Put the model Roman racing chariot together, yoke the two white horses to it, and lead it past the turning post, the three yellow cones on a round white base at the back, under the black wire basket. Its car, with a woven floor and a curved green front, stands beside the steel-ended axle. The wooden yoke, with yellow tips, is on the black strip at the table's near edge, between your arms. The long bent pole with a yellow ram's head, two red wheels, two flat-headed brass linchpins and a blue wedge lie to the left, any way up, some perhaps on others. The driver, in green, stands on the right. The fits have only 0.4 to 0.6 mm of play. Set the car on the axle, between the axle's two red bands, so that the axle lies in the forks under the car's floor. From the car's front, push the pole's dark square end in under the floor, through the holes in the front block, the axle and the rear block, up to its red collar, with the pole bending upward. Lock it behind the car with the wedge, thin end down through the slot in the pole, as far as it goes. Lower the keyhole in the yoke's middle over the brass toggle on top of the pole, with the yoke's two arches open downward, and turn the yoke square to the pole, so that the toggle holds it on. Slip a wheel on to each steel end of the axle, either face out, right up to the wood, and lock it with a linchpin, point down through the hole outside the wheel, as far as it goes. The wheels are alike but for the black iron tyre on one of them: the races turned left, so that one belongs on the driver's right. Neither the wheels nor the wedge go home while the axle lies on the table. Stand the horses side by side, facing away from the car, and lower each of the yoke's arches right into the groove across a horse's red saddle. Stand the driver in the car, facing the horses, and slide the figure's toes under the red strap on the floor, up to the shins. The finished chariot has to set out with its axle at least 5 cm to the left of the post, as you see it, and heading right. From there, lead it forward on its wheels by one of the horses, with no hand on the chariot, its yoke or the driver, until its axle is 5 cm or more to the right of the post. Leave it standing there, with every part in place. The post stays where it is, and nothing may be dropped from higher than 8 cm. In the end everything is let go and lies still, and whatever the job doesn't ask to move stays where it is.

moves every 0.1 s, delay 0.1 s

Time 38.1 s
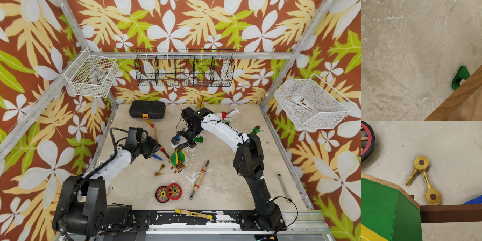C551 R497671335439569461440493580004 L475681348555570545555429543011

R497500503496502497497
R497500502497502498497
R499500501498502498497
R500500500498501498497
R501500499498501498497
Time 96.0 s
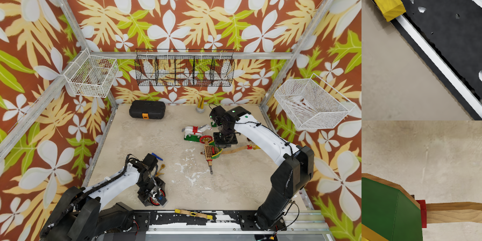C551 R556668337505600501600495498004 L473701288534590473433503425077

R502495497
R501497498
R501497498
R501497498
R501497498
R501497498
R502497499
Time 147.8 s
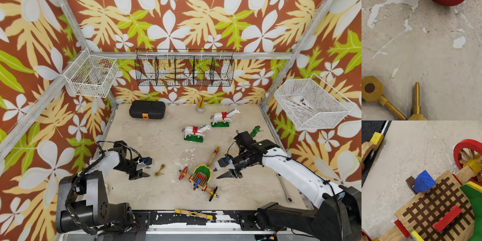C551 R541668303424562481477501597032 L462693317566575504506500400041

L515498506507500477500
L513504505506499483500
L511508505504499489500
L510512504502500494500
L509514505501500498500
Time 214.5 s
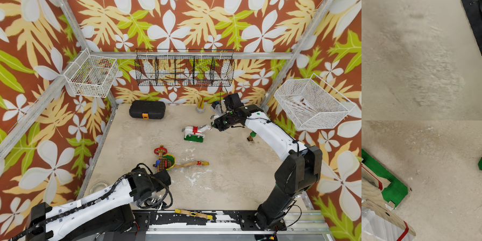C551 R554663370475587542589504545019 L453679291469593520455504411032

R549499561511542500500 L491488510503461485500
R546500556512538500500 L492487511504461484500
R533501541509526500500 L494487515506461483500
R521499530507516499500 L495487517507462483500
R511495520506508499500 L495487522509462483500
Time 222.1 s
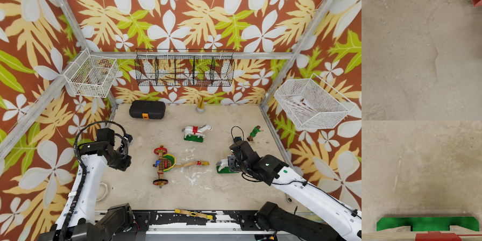C551 R566673322499585552600500502006 L437671320509597524593500463032

R507492499506504500495
R507491500506504500495
R506491501506503500495
R506491501506503500495
R505492501505502500495
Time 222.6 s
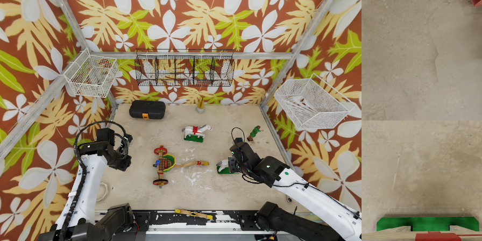C551 R567672321500584554600500500006 L437671320509597524593500463032

R503495501504502500495
R502498501
R500500500
hold
hold
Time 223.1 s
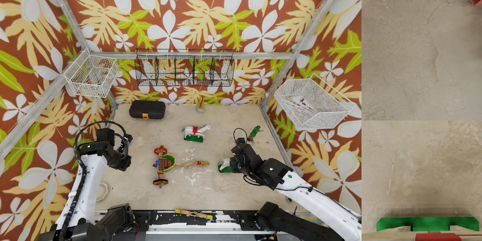C551 R568671321501582557600499498006 L437671320510597524593500463032

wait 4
R499501501
R498503501
R498505500499499500495
R499505500
R499503500
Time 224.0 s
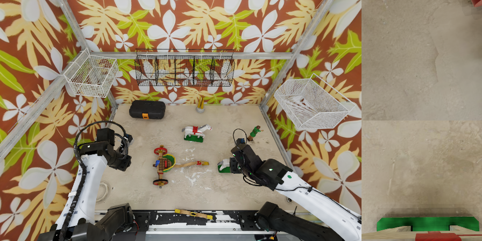C551 R568672321501582557600500498006 L437671320510597524593500463032

R499502501
R498503501
R498505502
R498507501
R499507500
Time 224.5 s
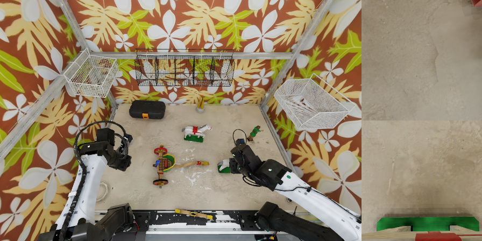C551 R568673321501582557600500498006 L437671320510597524593500463032

R499505500
R499503501
R498501501
R499501501
hold
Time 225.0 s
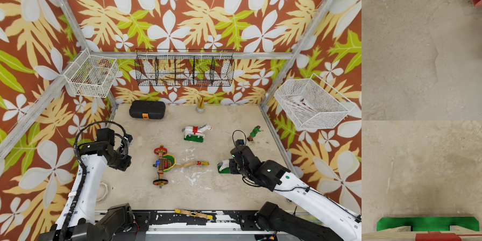C551 R568674321501582557600500498006 L437671320510597524593500463032

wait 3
R499502500
R498502499
R499502499
hold
hold
R499501499499500500514
R499501500499500500509
R500501499499500500507
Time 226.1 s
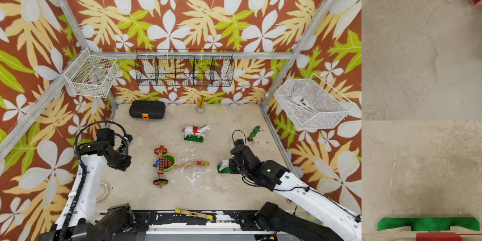C551 R567674321500582557600500499012 L437671320510597524593500463032

R502503497
R502503496
R502503497
R502503497
R503494491496497497500
R504485485493494494500
R495478498490481492500
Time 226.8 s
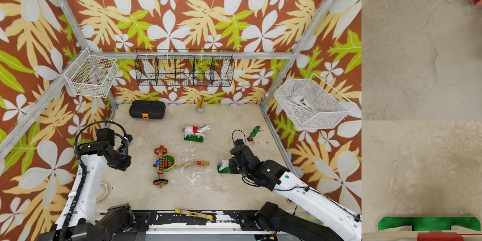C551 R567673320501583556600499500015 L437671320510597524593500463032

R486477513488469491500
R481488531485460490507
R479497540484455490507
R477501541486450494509
R476498539489448498505
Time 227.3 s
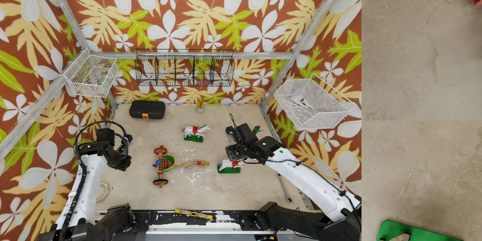C551 R564667333493591540594492533023 L437671320510597524593500463032

R476496536492446503507
R476495535494446506505
R476496533497446509507
R476497531499446511505
R477497528501449513507
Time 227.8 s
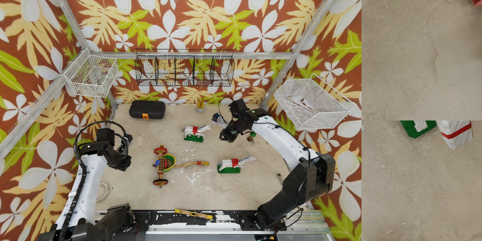C551 R558666354472593523560498580034 L437671320510597524593500463032

R478497527502453515500
R485498521501468512500
R490499517500482509500
R493499503498491506500
R495499497497495504500
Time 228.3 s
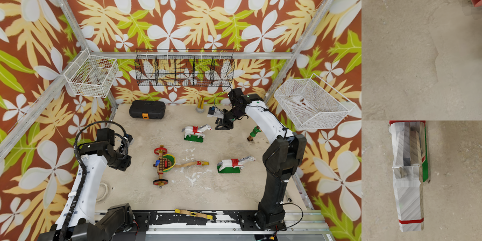C551 R553665369455588514523497597039 L437671320510597524593500463032

R496500493496497504500
R496501493496498503500
R496502494496498503500
R497502495497499503500
R497502496497499502500
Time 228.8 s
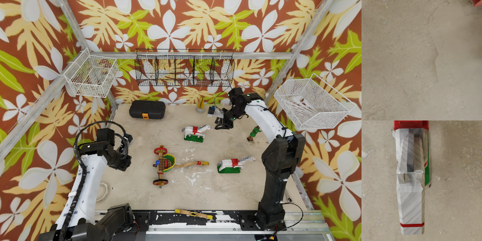C551 R553664369453588512520497598039 L437671320510597524593500463032

R498502497
R499503498
hold
hold
hold
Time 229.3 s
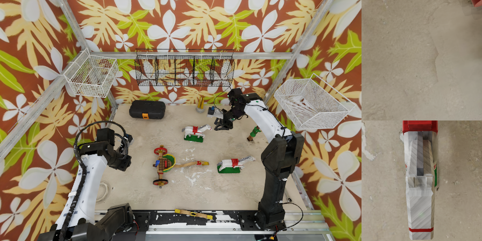C551 R552665368452587509520500598039 L437671320510597524593500463032

hold
R489499503500501500500
R477499505500503500500
R464499507
R454501506500502500500
R460505507502501500500
R472508509503502499500
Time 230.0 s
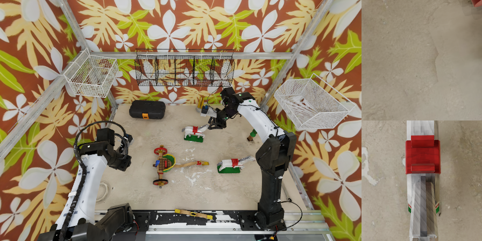C551 R541665369450586509519501598039 L437671320510597524593500463032

R486512510503502499500
R492515510503502498500
R494519508503502498500
R494522505502502498500
R495522501500502497500
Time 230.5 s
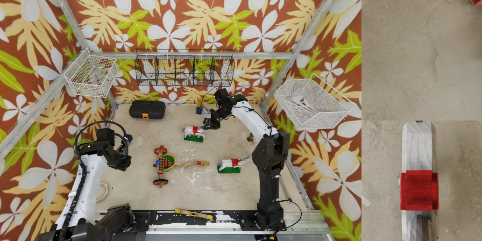C551 R536669371449586510519500598039 L437671320510597524593500463032

R495516500500501497500
R496510501
R497508501
R497508500
R497508500
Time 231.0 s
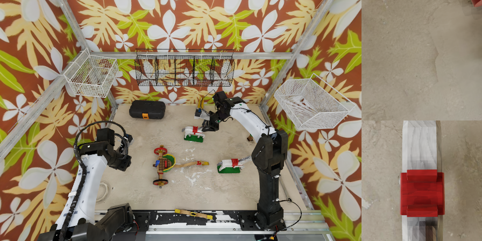C551 R536672371449586509519501598039 L437671320510597524593500463032

R497508500
R498508500501501497500
R498507500500501498461
R500504501501501499461
R500500502501501499483
R500500501500500500485
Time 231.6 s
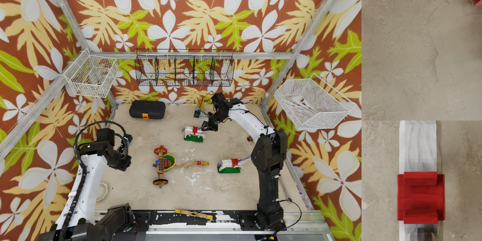C551 R535674371451587509519500598017 L437671320510597524593500463032

R500500500500500500484
R500500500500500500484
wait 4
R503491496499499499490
R505481491497499498490
R514474488499496499490
R522469485502494501490
R531474481505492504490
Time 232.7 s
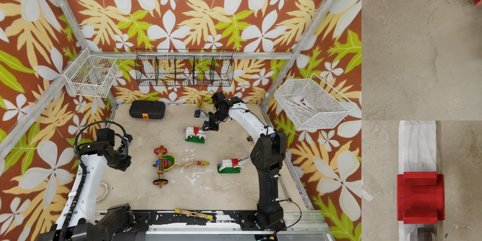C551 R537673370454589507519502598017 L437671320509597524593500463032

R540476476506491505490
R538477476506492505490
R534478477506492505490
R529480476505491505490
R527480475504492505490
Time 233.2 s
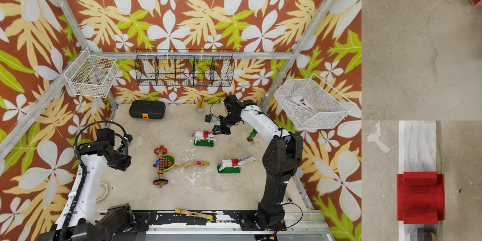C551 R551673362454589505513501599017 L437671320509597524593500463032

R530481472503492504490
R533482470503492504490
R530483469502492504490
R531484468502492504490
R530484468502492504490
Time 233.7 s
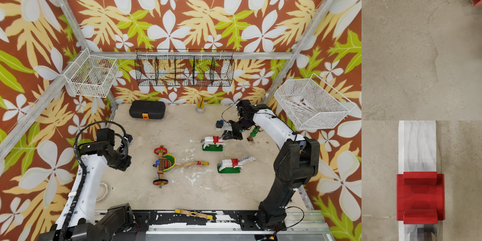C551 R564673354453588503506500600017 L437671320509597524593500463032

R528485469502493504490
R525485471501494503490
R520485475501494503490
R516485478501495503490
R513486479501496503490
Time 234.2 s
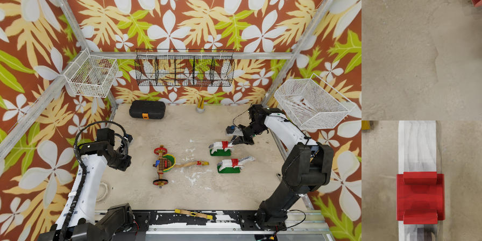C551 R574674346452588501502500600017 L437671320509597524593500463032

R511485481501496503490
R509486482501497503490
R507486484500497503490
R507486484500499502490
R508486485500501502490
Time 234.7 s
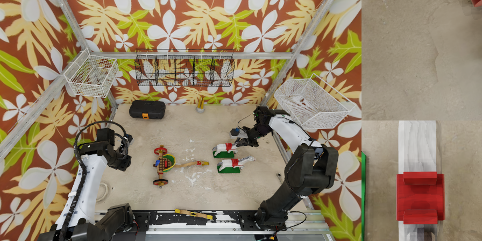C551 R578674344452588501499499600017 L437671320509597524593500463032

R509487486499502502490
R508486487
R504486489
R502486489
R501486489
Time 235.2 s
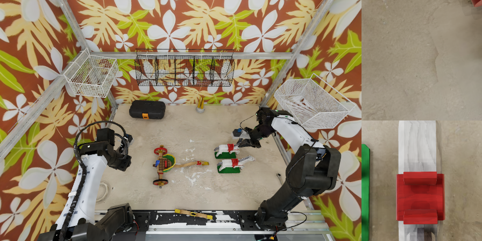C551 R580674342452588501501500600017 L437671320509597524593500463032

R501486489
R501486489
R500487490
R498489493
R496493497
R496497500
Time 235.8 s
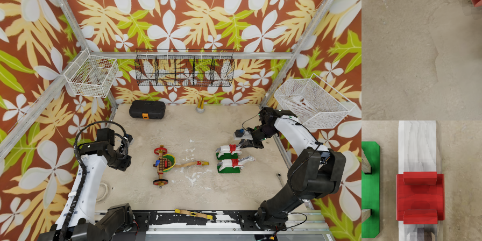C551 R582671340452588500501500600017 L437671320509597524593500463032

R497498502
R497498503
R497498503
R498499503
R499499502
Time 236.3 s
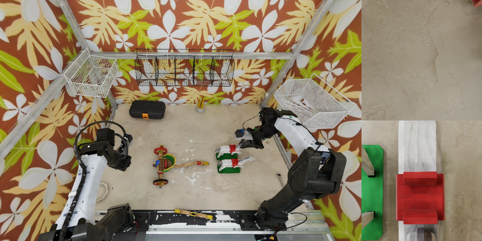C551 R581670339451587500501500600017 L437671320509597524593500463032

R499500502
R500500502
R500500502
R500500502
R500500502
R500500502
hold
R500500502
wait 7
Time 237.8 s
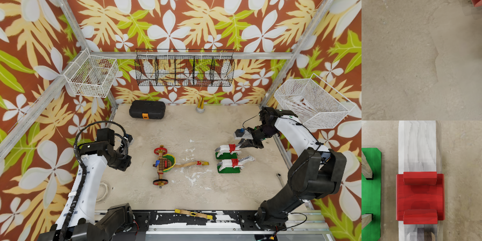C551 R581670340450587501501499600017 L437671320509597524593500463032

R501504501
R501506501500499498490
R501507501
R500508499
R501508498
R501508497
R501510497
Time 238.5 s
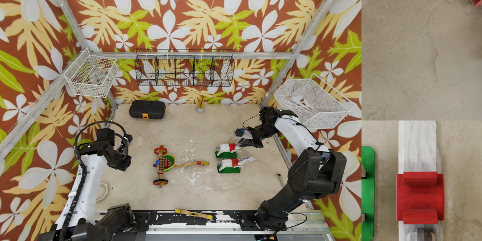C551 R581670341451587503501497600017 L437671320509597524593500463032

R501513497
R501513496
R501513495497500499490
R501510495
R501508496
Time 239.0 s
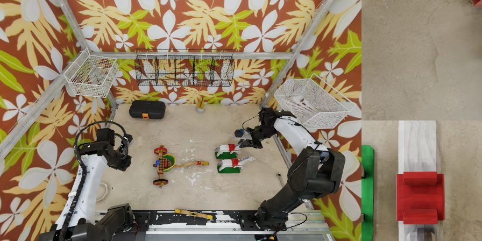C551 R581672341451587502501498600017 L437671320509597524593500463032

R501506496
R501506496
R501506496
R501506496
R501505496
R501504497
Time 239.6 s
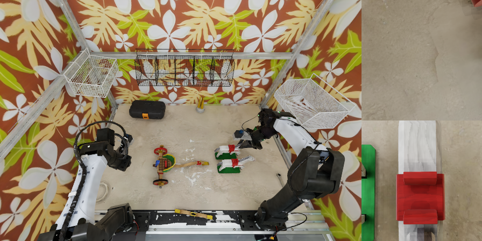C551 R581673340450587502501499600017 L437671320509597524593500463032

R501503498
R501502499
hold
hold
R501501500500500499525
R501501500500500499525
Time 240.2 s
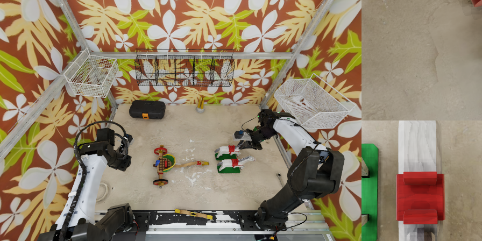C551 R581674340451587501501499600018 L437671320509597524593500463032

R501501500500500499521
hold
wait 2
R502489496497500499500
R503478492495501500500
R489473492494501497500
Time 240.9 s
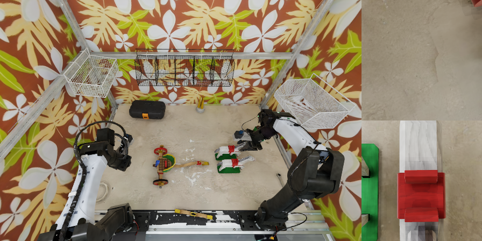C551 R581673340451587501501500600041 L437671320509597524593500463032

R475474491492501494500
R449485487491500490500
R433493485491500487500
R429499479492503486500
R432501478495506485500
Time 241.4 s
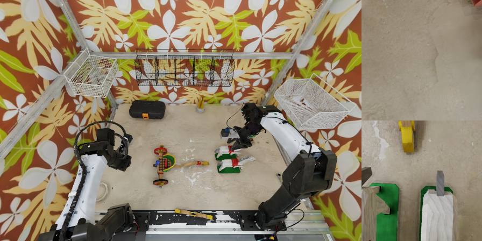C551 R562666336459591491494507600041 L437671320509597524593500463032

R439505475499511486500
R442506472502514487500
R448510464505518489500
R453510456508521491500
R464510449510523495500
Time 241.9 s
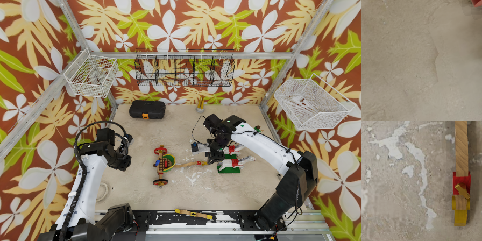C551 R534671319476596486498514599041 L437671320509597524593500463032

R470509448512524499500
R483513445512524503500
R490516444512523506500
R502518444510520509500
R508519446509517511500
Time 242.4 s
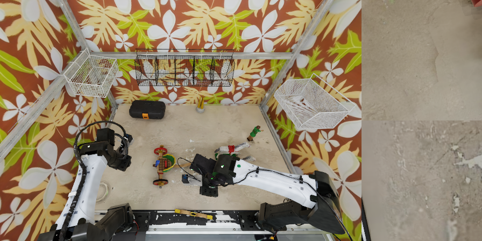C551 R527680288484599497514505599041 L437671320509597524593500463032

R513518454507513512500
R515517460505509511500
R510510475504505509500
R505505485503501507500
R496499497503501506500
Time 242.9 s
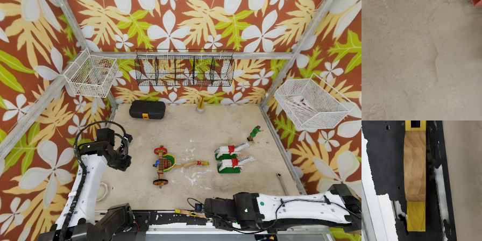C551 R538690266480598502518501598041 L437671320509597524593500463032

R493496502503502505500
R491495505503502505500
R492495505503502505500
R492495504503501505500
R492495504503501505500
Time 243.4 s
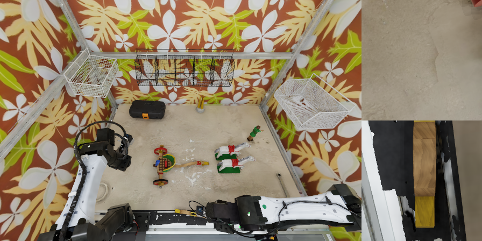C551 R538691264479598503519501598041 L437671320509597524593500463032

R493495504502500505500
R495496503501500503500
R497498502
hold
hold
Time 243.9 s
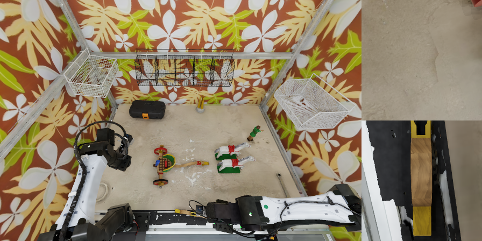C551 R536690265475597505519500598041 L437671320509597524593500463032

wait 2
R491505502500500502500
R483511503501500503500
R483516503
R487518502
R493518502
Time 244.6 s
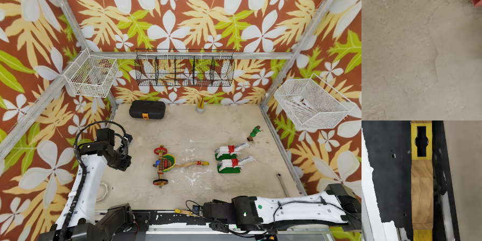C551 R533693266474596505519500598041 L437671320509597524593500463032

R495517502
R496518502
R497518501
R500517501500500499500
R504515501500500498500
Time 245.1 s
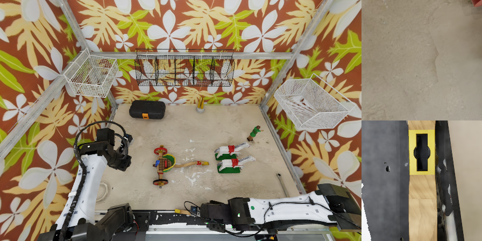C551 R531699266473596506519500598041 L437671320509597524593500463032

R504510501
R503507501
R502505501
R503505501
R503505500
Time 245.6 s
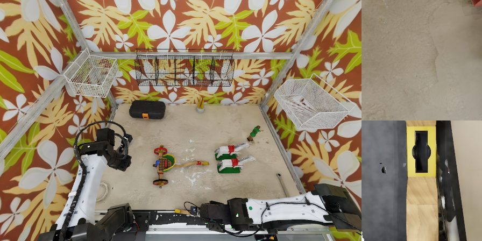C551 R531701266473596506519500598041 L437671320509597524593500463032

R504505500
R504504500499500498460
R502503500499500498460
R501501500499500499482
R501501499500500499488
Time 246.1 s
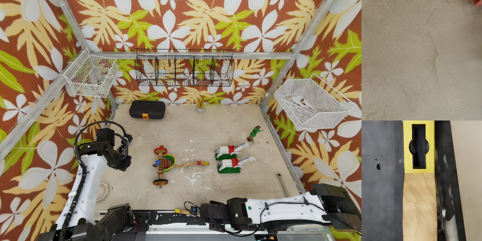C551 R532702266474596506519499598013 L437671320509597524593500463032

R501501499500500499488
R501501500500500499488
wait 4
R506491500500501497490
R512482501500502494490
R508471507500511496490
R502464512500519499490
R494470522500534502490
R489479529500544503490
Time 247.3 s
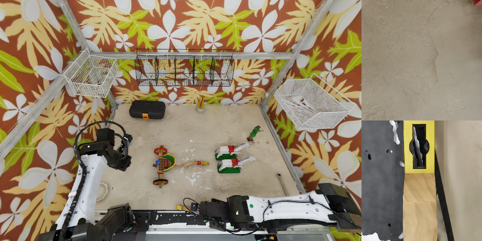C551 R533695268479598507528499596013 L437671320509597524593500463032

R491488533500549502490
R492492533501549501490
R492490533502548502490
R490487533503548503490
R491487533504548504490
